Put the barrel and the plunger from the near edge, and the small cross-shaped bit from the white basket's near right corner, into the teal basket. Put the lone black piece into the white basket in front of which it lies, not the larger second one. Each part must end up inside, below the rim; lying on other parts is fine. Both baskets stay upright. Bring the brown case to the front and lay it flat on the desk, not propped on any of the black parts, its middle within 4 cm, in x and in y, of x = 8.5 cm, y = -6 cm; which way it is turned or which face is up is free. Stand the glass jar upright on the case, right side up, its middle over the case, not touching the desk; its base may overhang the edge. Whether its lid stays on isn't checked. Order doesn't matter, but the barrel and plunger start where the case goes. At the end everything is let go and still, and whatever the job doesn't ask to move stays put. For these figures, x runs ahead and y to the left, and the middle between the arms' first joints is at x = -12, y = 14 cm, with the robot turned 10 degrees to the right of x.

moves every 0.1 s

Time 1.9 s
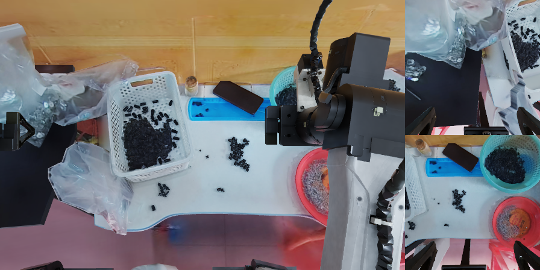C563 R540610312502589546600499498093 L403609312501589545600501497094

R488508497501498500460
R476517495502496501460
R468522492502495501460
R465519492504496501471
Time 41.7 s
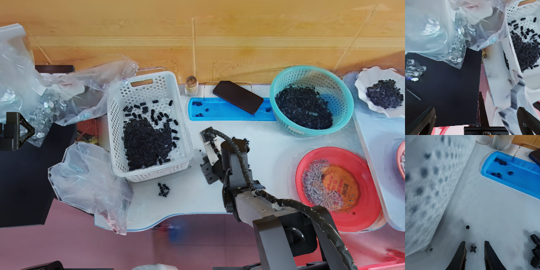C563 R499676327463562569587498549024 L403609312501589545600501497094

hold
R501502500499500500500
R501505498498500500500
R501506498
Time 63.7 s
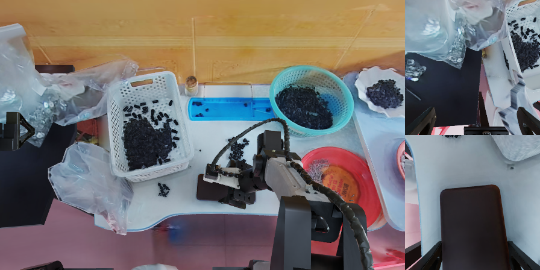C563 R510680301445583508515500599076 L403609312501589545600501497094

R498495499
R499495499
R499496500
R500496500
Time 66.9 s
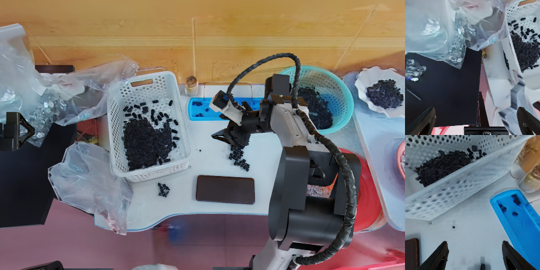C563 R507659341427563527537503593066 L403609312501589545600501497094

R494505551503509506500
R494505552503509506500
R494506552504509506500
R493506554505509506500
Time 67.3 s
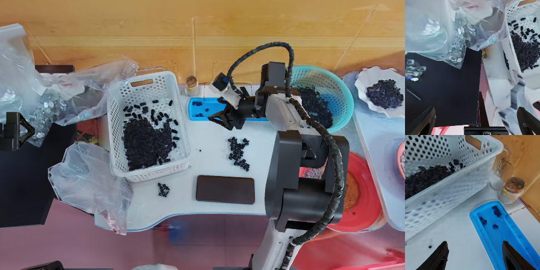C563 R505658355425557535544502590066 L403609312501589545600501497094

R492507554505509506500
R492508551505509505500
R493507540504507504500
R492509534504507504500
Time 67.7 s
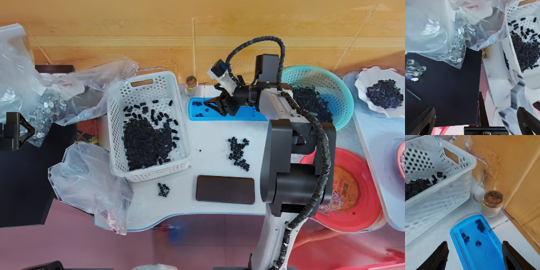C563 R502659367425551542549502587066 L403609312501589545600501497094

R492510531503507504500
R491511530503506503500
R491512527503506503500
R493511524504506502500
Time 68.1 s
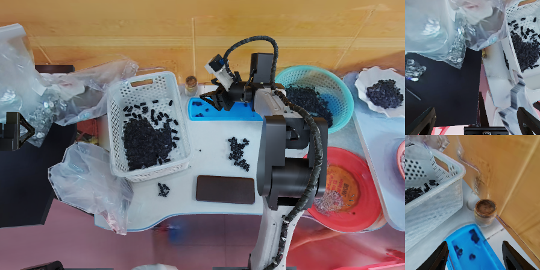C563 R500659372424547545553503585066 L403609312501589545600501497094

R495511522504505501500
R496512521503505500500
R496515519502505500500
R495514519502505500500
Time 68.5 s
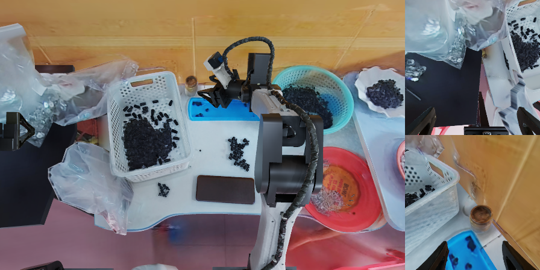C563 R498659375424544548554503584066 L403609312501589545600501497094

R496513519503505500500
R498512517502505499500
R500512515502505498500
R500511513502504498500
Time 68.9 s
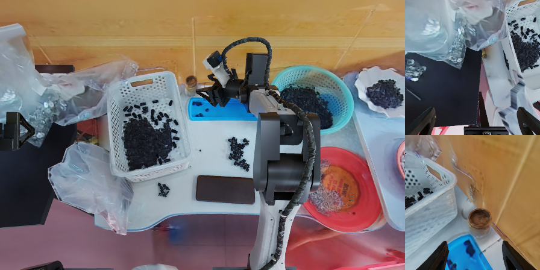C563 R497659377424542549555503584066 L403609312501589545600501497094

R500511512502504497500
R500512512502504497500
R501513511501504497500
R501512511501504497500
R500513511501504497500
R501513511501504497500
R501513511501504497500
R501513511501504497500
R501513511501504497500
R501513511501504497500
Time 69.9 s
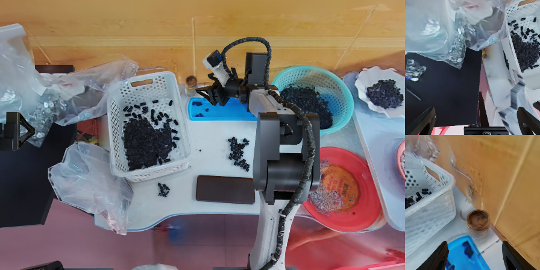C563 R497660378424542550556502583066 L403609312501589545600501497094

R500512509501504498500
R500508506501503498500
R501503504
R501501502
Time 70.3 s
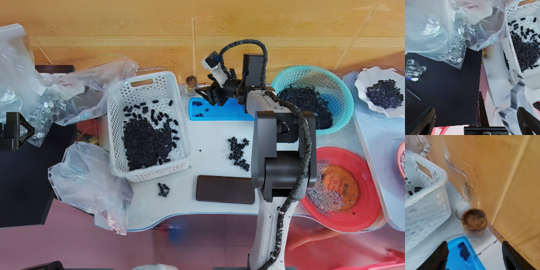C563 R497662380426543551558501582066 L403609312501589545600501497094

R501501501
hold
hold
hold
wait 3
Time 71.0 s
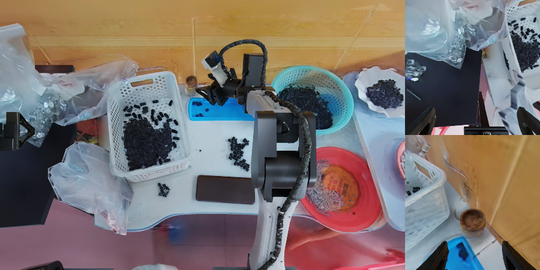C563 R497662380427543552558500581065 L403609312501589545600501497094

hold
R500502499
R494513502
R490522505
R489525505
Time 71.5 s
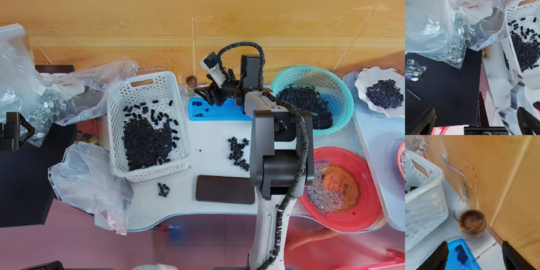C563 R495665381426543552558500582065 L403609312501589545600501497094

R488523507
R489514509
R490507511
R493500511
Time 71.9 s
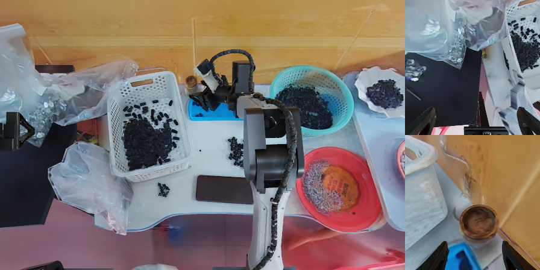C563 R491672382426545551558502582065 L403609312501589545600501497094

R494497511
R495497510
R495499510
R493500509
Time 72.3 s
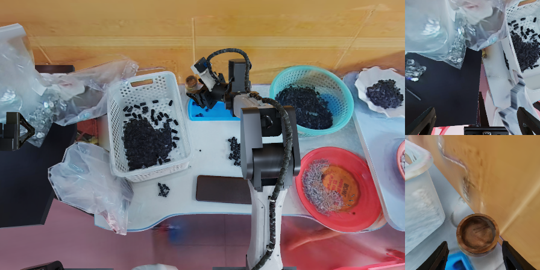C563 R489672384426544552558501582065 L403609312501589545600501497094

R493501509
R493500509
R496499507
R499498505
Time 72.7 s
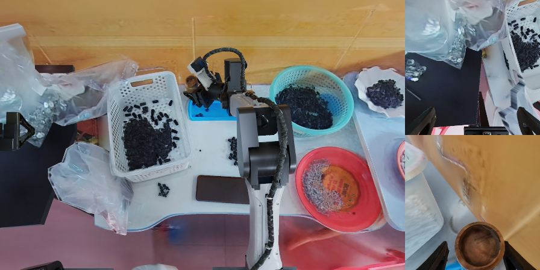C563 R487673385426544551558501582065 L403609312501589545600501497094

R501498504
R501497504
R501497504
R501497504
R501497504
R501497504
R501498503
R501499502
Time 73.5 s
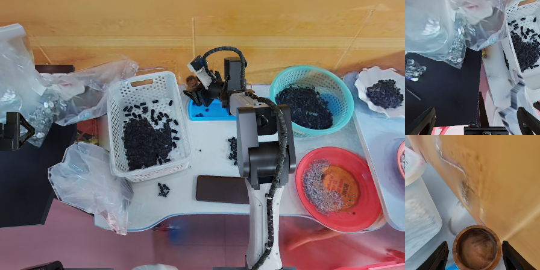C563 R487672386427544552558501581065 L403609312501589545600501497094

hold
hold
R501501500500500500460
R501501500500500500460
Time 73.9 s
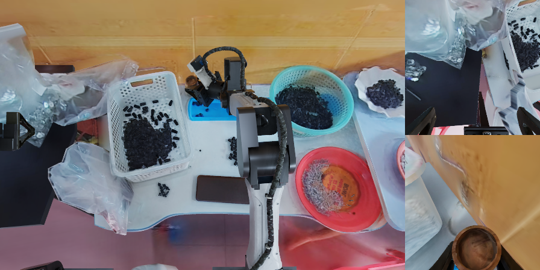C563 R487672386427544552558500581044 L403609312501589545600501497094

R501501500500500500460
R501501500500500500460
R501501500500500500460
R501501500500500500460
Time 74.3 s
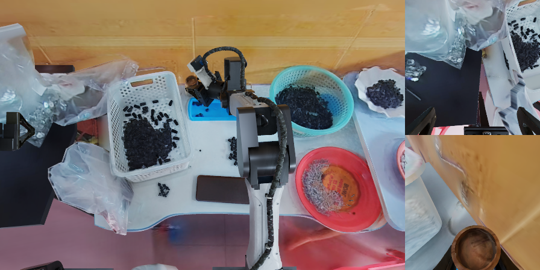C563 R487672386427544552558500581041 L403609312501589545600501497094

R508490487
R515480474
R516475460499498500490
R517471454
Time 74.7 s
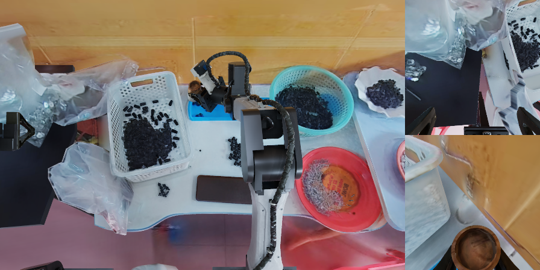C563 R491672379428546551559503581041 L403609312501589545600501497094

R514467456502497501490
R508466454504496501490
R505466453505495501490
R504467454506495501490
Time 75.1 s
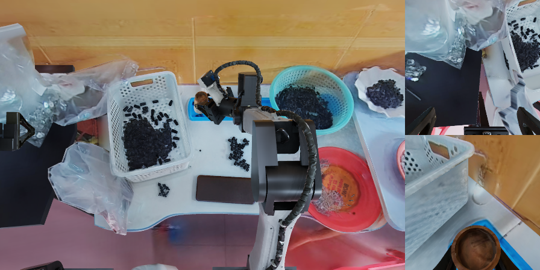C563 R495668365428548550559505580041 L403609312501589545600501497094

R505469454506495502490
R505471453506495502490
R505474453506495502490
R505476453506495502490
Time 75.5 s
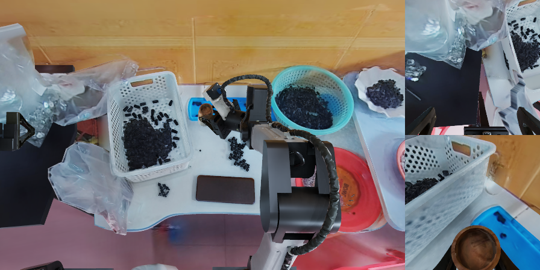C563 R498664352427547550559504581041 L403609312501589545600501497094

R504478452506495502490
R504480451506495501490
R504484450505495501490
R504486449504495502490
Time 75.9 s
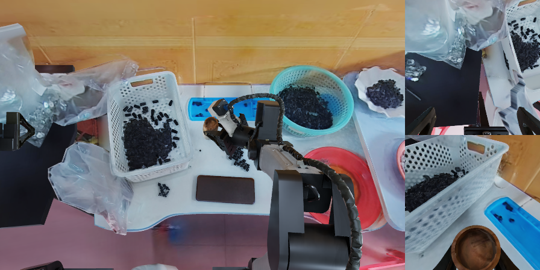C563 R502661338427546551558502581041 L403609312501589545600501497094

R504490449503494502490
R504494448503494502490
R503497447503494502490
R503499446502494502490
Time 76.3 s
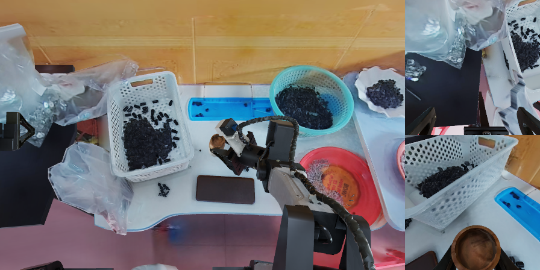C563 R506661325427546551558501582041 L403609312501589545600501497094

R503502446502494503490
R502504449502494503490
R500506452501493503490
R496503461501493503490
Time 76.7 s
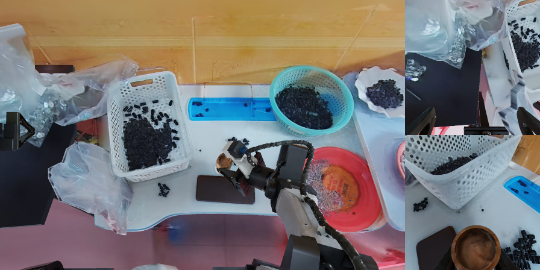C563 R510664313427547550557500582041 L403609312501589545600501497094

R495503467502493504490
R494504470502494504490
R495504472502495505490
R494502476502495505490
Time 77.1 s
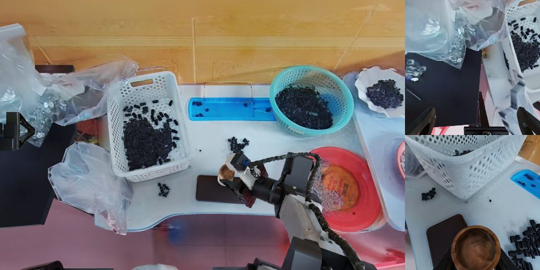C563 R511667307427547549555500583041 L403609312501589545600501497094

R493500479502496505490
R492501481502496505490
R492502482501496505490
R492502484501496505490
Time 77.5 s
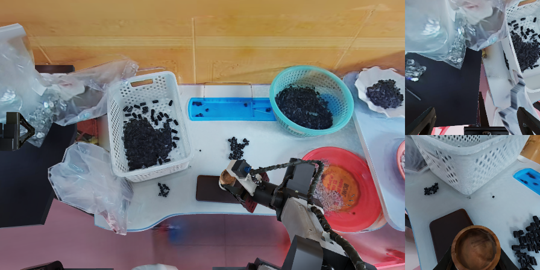C563 R512669305426547549554497584041 L403609312501589545600501497094

R492503485500497506490
R491502486500497506490
R491500487500497506490
R492500487499498505490
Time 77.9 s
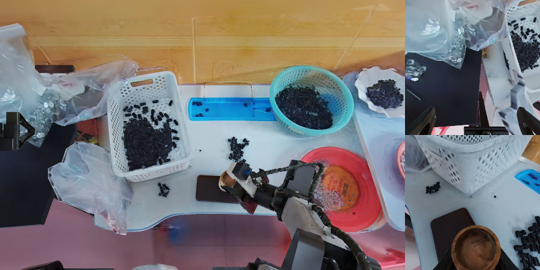C563 R512670304425545548553497585041 L403609312501589545600501497094

R492500488498498505490
R492500488498499504490
R492500488498499504490
R493500488498499504490
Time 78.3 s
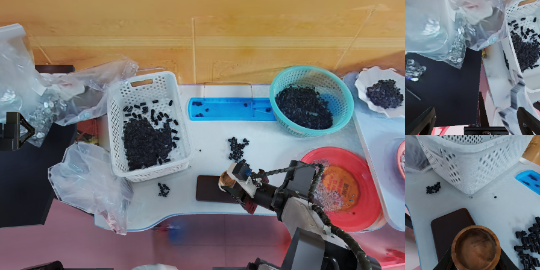C563 R512670304425545548552496585041 L403609312501589545600501497094

R493500488497499504490
R493500488497499504490
R493500488497499504490
R493499488497499504490
R493500488497499504490
R493500488497499504490
R493500488497499504490
R493500488497499504490
R493500488497499504490
R493500489497499504490
R495499491498499503490
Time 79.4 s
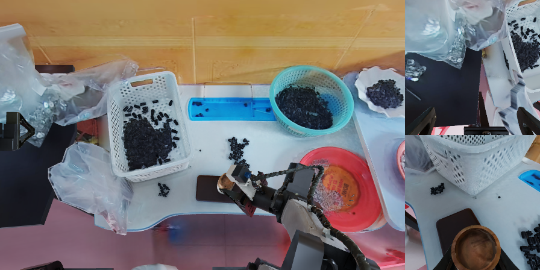C563 R511670302423544547552499585041 L403609312501589545600501497094

R497499495
R498499497
R499499498
hold
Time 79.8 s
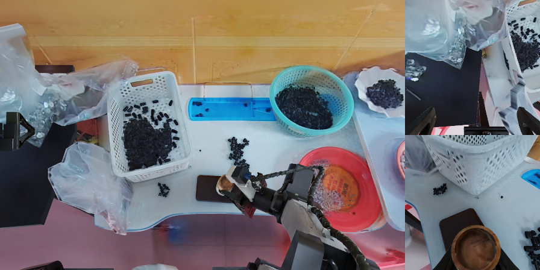C563 R510670301423544546552500586041 L403609312501589545600501497094

hold
hold
hold
hold
hold
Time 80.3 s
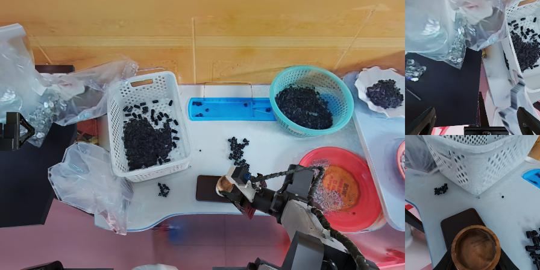C563 R510670301423544546551501586041 L403609312501589545600501497094

hold
R500499501501500500530
R500499501501500500530
R500499501501500500527
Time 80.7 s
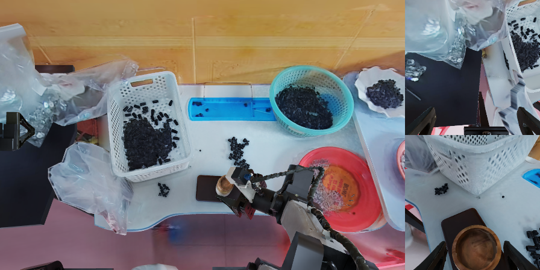C563 R510670300423544546551501586069 L403609312501589545600501497094

hold
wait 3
R510483496
R518467490
R524448486
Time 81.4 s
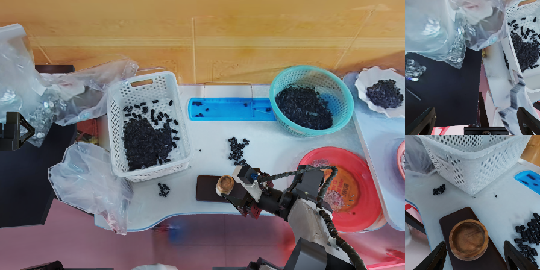C563 R515664301425544550554497584070 L403609312501589545600501497094

R520438480499497501500
R505456477496495504500
R493476478494495505500
R487493482493495506500
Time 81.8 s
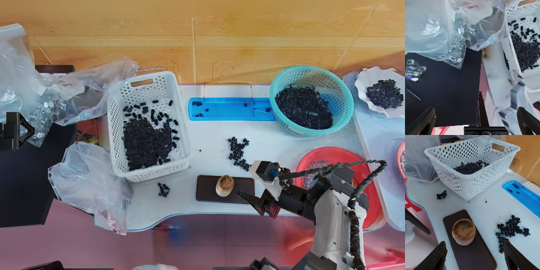C563 R521652298425543550553496584070 L403609312501589545600501497094

R491496489495497504500
R494497493497498502500
R496498495497499502500
R497498496497499502500
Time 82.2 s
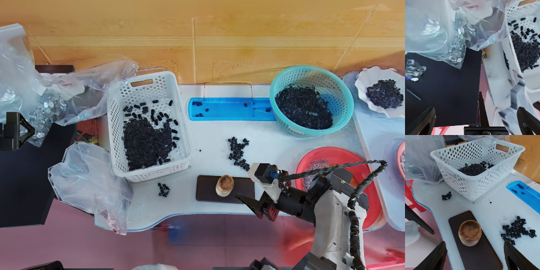C563 R520651297424543548552497585070 L403609312501589545600501497094

R497498496497499502500
R497498497497499502500
R497498497497499502500
R497498497497499501500
R498498497497499501500
R498498497497499501500
R498498497497499501500
R498498498
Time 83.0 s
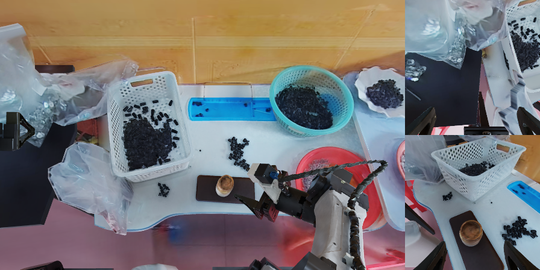C563 R519651296423543548552498585070 L403609312501589545600501497094

R498498498
R499499498
R499499499
hold
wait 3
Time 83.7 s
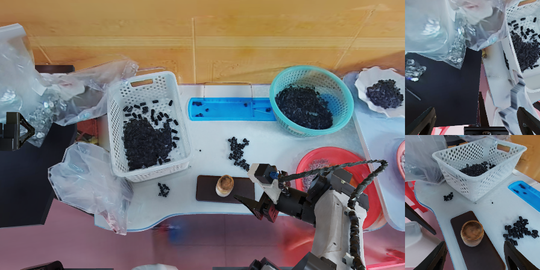C563 R519651296423543547552499585070 L403609312501589545600501497094

hold
hold
hold
hold
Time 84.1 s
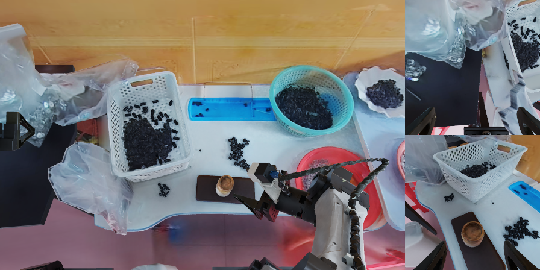C563 R519651296423543547552500586070 L403609312501589545600501497094

hold
hold
hold
hold
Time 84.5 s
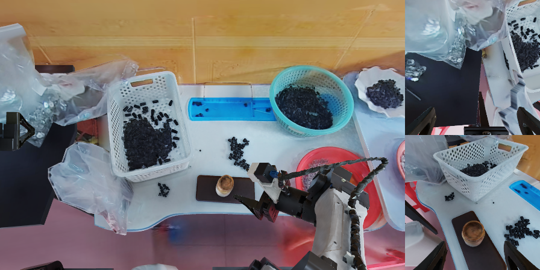C563 R519651296423543546551500586070 L403609312501589545600501497094

hold
hold
hold
hold
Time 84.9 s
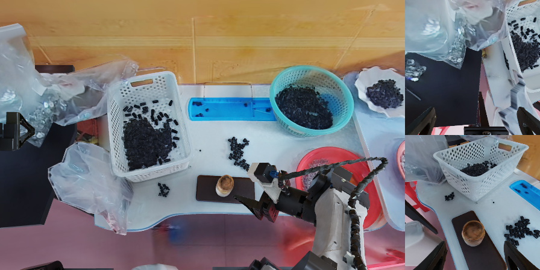C563 R519651296423544546551500586070 L403609312501589545600501497094

done
